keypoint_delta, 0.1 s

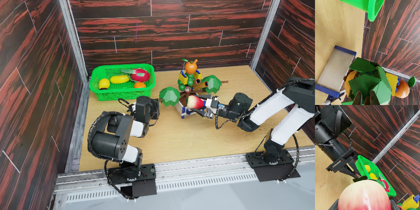R 162 626 681, -95 -12 27, 29 -62 73, 56. L -4 693 764, 35 22 91, -16 -94 29, 13. Camera 835, 0 68 73, 100 0 0

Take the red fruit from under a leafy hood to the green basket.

R491496520506510460476505432 L504502499507491499506501498
